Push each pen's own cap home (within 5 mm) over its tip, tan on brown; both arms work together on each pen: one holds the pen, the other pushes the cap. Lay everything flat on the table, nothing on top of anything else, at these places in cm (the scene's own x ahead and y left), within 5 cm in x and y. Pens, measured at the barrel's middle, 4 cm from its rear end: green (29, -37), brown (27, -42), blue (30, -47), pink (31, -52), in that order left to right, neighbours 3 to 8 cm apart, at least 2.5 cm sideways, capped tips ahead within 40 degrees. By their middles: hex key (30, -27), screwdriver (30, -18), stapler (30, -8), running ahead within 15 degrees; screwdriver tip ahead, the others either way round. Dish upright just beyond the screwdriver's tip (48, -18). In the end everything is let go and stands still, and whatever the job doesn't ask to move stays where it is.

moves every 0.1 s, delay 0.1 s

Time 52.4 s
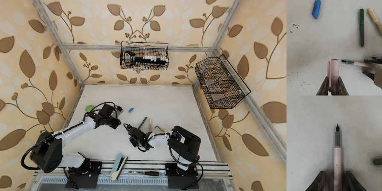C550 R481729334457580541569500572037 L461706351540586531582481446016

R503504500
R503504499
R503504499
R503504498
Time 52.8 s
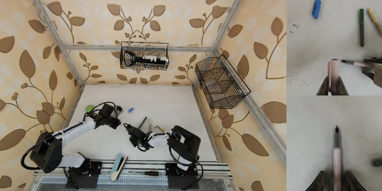C550 R481729335457580542570501572037 L461706351540586531582481446016

R503504498
R503504498499499498463
R503504498499499498463
R503504497499499498484
R504504497499500498490
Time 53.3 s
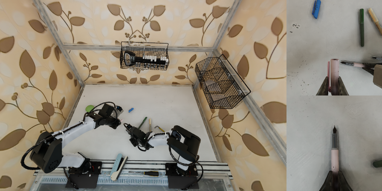C550 R481729335456580541569501572010 L461706351540586531582481446016

R510496494497500495490 L508499493496508496490
R515488491496500492490 L515499486492516491490
R516461496500492494490 L523498475485531488490
R514434503504484497490 L527498465479542486490
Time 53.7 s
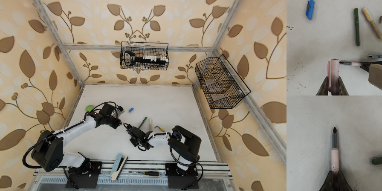C550 R483728334459583539569499573010 L464706349545586525577476441016

R522432515514467499490 L528496465478548488490
R529440522521453499490 L526495465478550489490
R541462522528444497490 L524495472484544491490
R545478517532439495490 L522495477489539492490
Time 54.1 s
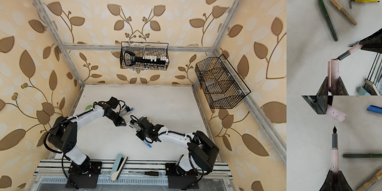C550 R494712340453580536549489587010 L473705346555583489545459421016

R538480518534442496490 L517497477491528494490
R531478519536446497490 L516497480493520495490
R512479512530457499490 L508497482493511496490
R499482504523468500490 L502497484493506497490
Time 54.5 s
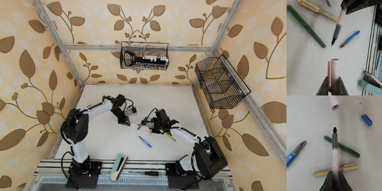C550 R511710350443576532506465594010 L479705345553580472521456413016

R489484497515478502490 L499498486493503498490
R489486498510486503490 L498498487493502498490
R491487499507492503490 L499498488493502498490
R492488500505495503490 L499498488494501498490
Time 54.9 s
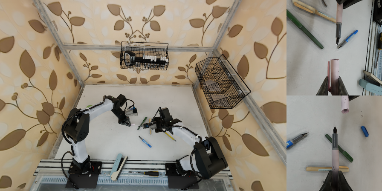C550 R511709350438573528486454588010 L480705344553579470518455412016

R492488501504497504490 L499499490494501498490
R493488501504497504490 L499499493496500499490
R494488502503498504490 L498500495
R495489502503499503490 L499502497
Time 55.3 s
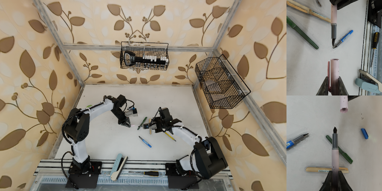C550 R511709349437573527484453587010 L480704342554577466516451414016

R496490503503500502490 L499502498
R497491503503500502490 L499502499
R498494503 L498503499
R498497502 L499502500
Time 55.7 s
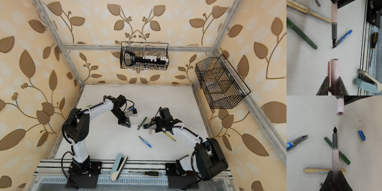C550 R510707350435571528484451586010 L480704341554577465516450415016

R499498502
R499499501
hold
hold
